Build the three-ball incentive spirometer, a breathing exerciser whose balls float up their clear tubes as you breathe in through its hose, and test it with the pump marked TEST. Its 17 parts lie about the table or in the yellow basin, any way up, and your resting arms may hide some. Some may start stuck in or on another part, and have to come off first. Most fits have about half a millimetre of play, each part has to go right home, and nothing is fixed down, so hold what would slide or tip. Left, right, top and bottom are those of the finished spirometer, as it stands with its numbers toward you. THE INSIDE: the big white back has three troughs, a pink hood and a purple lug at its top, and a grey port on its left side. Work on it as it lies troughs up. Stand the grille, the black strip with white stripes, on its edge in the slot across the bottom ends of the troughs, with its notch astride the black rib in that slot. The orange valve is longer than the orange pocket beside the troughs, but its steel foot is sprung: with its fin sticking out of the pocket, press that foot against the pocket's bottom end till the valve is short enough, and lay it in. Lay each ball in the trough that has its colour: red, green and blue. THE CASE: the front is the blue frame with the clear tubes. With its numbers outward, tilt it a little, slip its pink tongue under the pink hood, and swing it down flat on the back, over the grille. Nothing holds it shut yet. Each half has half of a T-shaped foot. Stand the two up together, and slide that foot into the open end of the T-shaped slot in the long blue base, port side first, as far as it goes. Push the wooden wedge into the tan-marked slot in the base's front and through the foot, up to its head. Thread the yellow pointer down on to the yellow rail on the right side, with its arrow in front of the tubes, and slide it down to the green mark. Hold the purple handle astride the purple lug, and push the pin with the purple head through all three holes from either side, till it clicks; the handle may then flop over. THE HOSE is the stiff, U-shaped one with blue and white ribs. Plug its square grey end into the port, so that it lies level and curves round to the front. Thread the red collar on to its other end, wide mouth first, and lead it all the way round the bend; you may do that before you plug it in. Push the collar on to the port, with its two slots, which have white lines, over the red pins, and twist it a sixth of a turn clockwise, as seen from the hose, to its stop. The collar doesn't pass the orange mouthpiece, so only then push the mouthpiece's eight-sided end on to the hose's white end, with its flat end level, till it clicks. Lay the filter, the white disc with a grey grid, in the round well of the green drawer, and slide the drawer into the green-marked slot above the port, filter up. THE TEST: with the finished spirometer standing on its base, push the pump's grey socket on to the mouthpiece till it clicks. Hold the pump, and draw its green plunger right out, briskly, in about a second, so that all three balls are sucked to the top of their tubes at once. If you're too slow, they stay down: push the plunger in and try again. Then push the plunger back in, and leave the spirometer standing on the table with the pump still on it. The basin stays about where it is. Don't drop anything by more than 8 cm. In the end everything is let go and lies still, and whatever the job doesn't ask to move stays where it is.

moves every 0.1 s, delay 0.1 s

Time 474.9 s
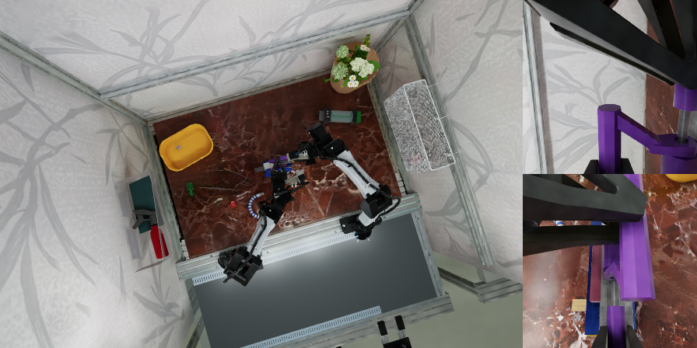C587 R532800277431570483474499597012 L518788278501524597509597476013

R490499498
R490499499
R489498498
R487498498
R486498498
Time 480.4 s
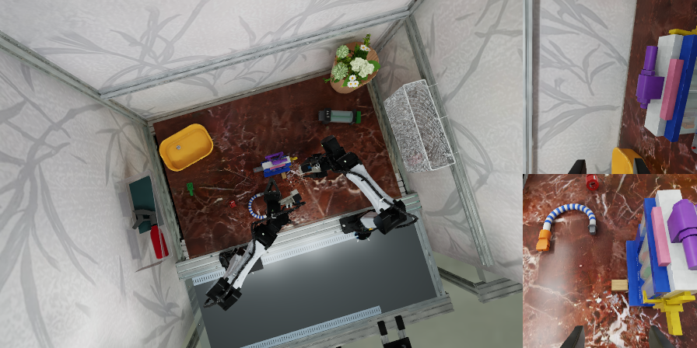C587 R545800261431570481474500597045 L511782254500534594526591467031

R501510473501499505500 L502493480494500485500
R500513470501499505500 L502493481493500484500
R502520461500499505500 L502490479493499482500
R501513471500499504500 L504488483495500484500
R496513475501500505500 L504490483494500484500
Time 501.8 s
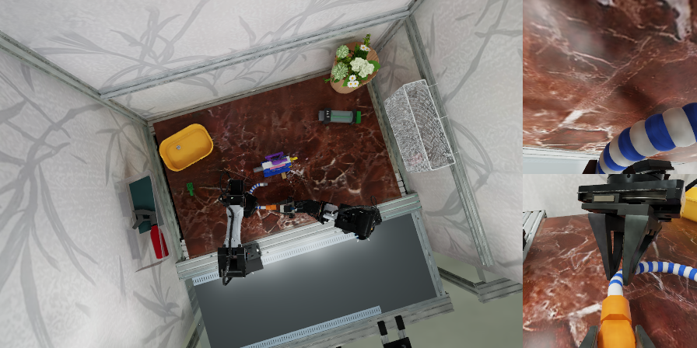C587 R513821222404527498498498600025 L497828222547588492539488591015

R509493501501500493490
R510493500501500494490
R510493499501501494490 L497502500
R511494499501501496490 L495503499500501504490
R511493500502502498490 L493504499500501505490
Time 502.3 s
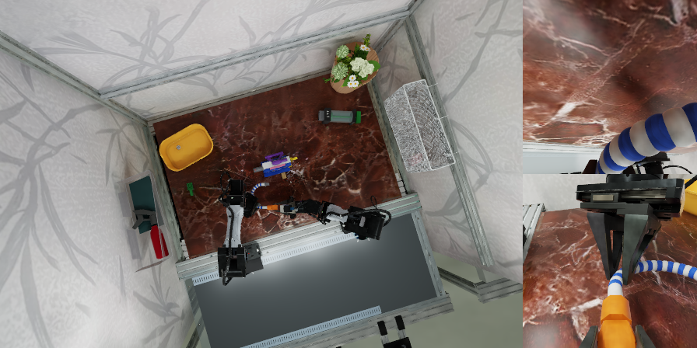C587 R514819222406533499498498600025 L499827222551585492537486592015

R512493502501500499490 L492504500500501506490
R513491503501498499490 L491505500500500506490
R513489503501497497490 L490505500500500506490
R513487504501497495490 L489505500500500506490
R512486502501498493490 L486506499500500508490
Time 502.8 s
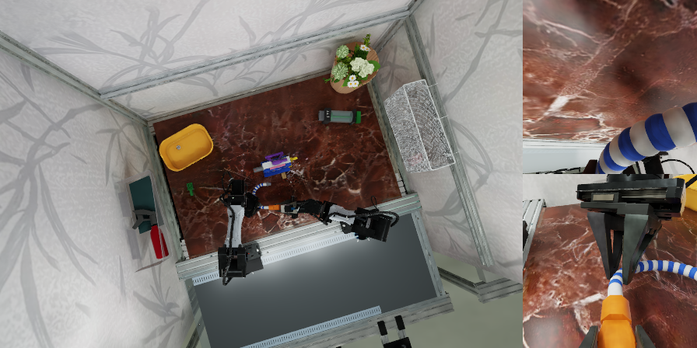C587 R517818222407537498497499600025 L499826222552585492538486592015

R509483500502500494490 L493503498499500504490
R506485498503501495490 L504498498
R506488499503503496490 L509496499499500494490
R506489502503503498490 L510496499500500494490
R505487502503502501490 L509496499500500494490
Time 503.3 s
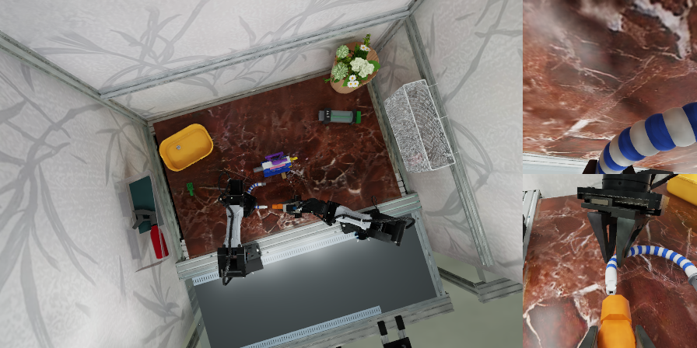C587 R520815224410544501499497600025 L494829222543590492539490592015

R505484503502499502490 L508497499499500495490
R505482503501497502490 L505498499499500497490
R504480502501496499490 L503499499
R503478502501496497490 L501499499
R501480499502497498490
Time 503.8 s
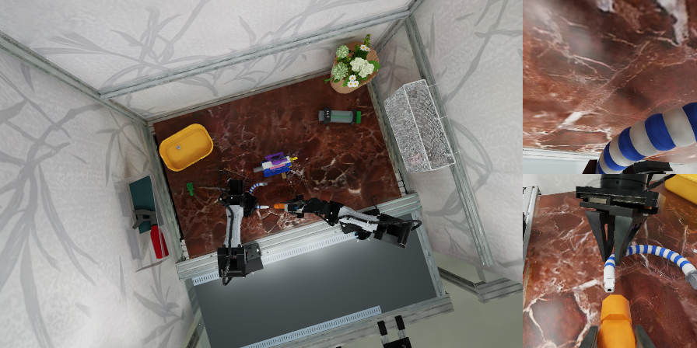C587 R522812224411546501499497600025 L496828222547588492538488592015

R502486497502499500490
R503494497
R502495498
R501493499
R501493499
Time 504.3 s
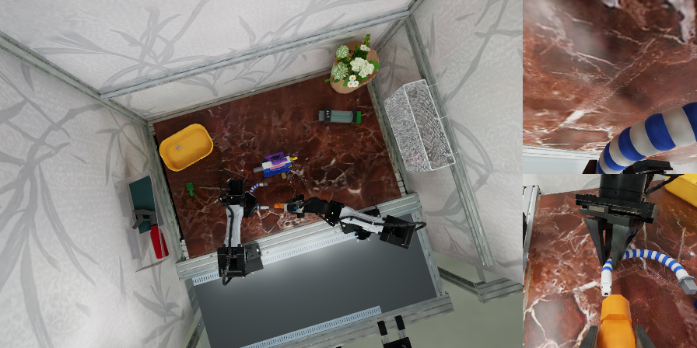C587 R522810225412548501499496600025 L496828222547588491538489592015

R501492499
R501493499
R501495499
R500498499
hold
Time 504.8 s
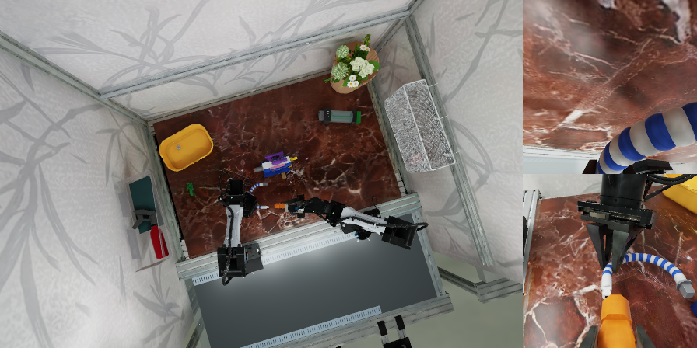C587 R522807225411546501499495600025 L496828222547588492538489592015

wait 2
R508507504501499491490 L503497489500495504490
R516512509502498483490 L505494478500489509490
R522515513502498477490 L508499468500484512490
R525515515502497475490 L507505467500479514490
R528519513501497474490 L504521472500477514490
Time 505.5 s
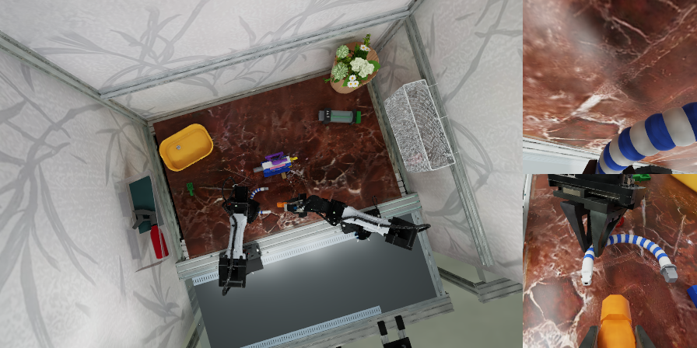C587 R526810226419558502497493600025 L499826215541591494533491594015

R530523509500496473490 L502532476499476514490
R525521506500497477490 L501530485501479511490
R526522508500497476490 L499518498503484507490
R528525511500497473490 L499506509505489504490
R532526514500498470490 L499501511505493502490
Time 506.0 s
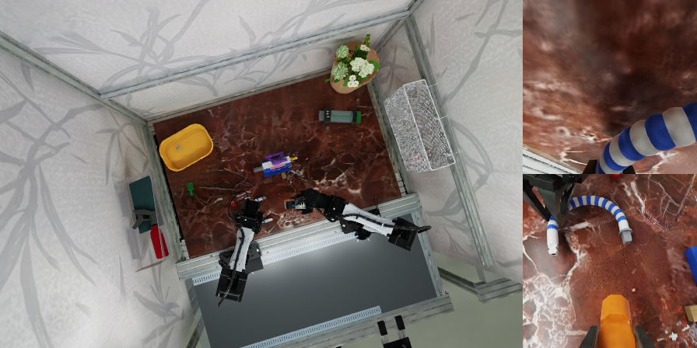C587 R534815230437578500490491599025 L501835204528596496516499599015

R534526514501498469490 L499501506504496501490
R537526512501498468490 L500500504503497501490
R539526512501498468490 L500500504503498500490
R538524512500498469490 L500500502503498500490
R535521511500498472490
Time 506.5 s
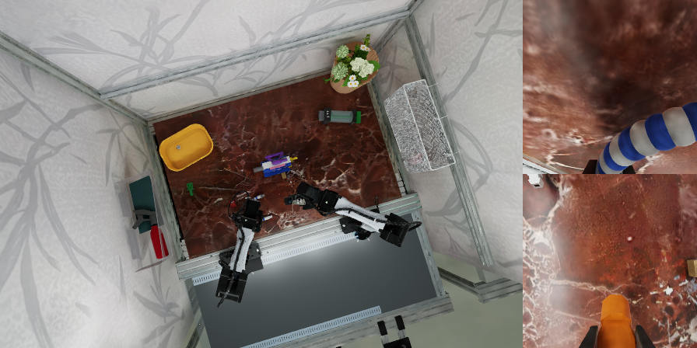C587 R543823235466594502484492598025 L501835206527596501512496599015

R531517510500498476490
R525512506499499482490
R522509506499500485490
R519508505499500486490
R517509506499501487490
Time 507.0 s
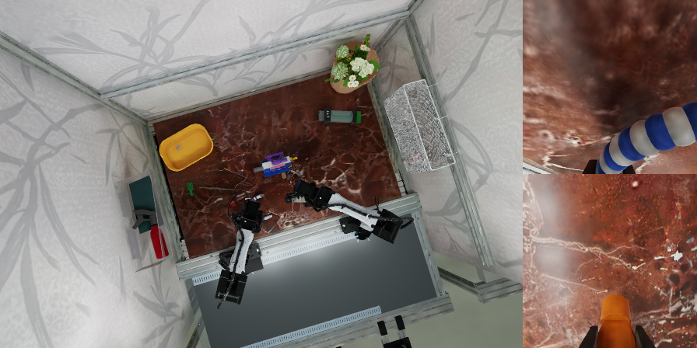C587 R550827237486599503480494598025 L501835207527596502510495599015

R517509505499501487490
R517509505498501487490
R517508505498501487490
R515507505498501488490
R513506503498501491490
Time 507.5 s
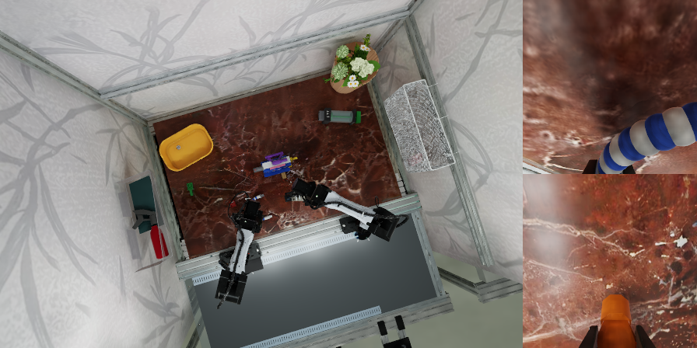C587 R553829239496600505478494597025 L501835206527596502510495599015

R511504502498501493490
R510503501498501494490
R509504501497501494490
R509504501497501495490
R507503501498501496490
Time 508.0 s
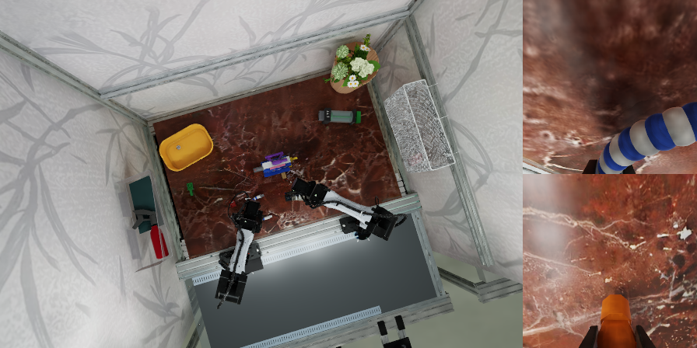C587 R555830240500600505478495597025 L501835206527596502510495599015

R505502499498501497490
R502501499
hold
hold
hold
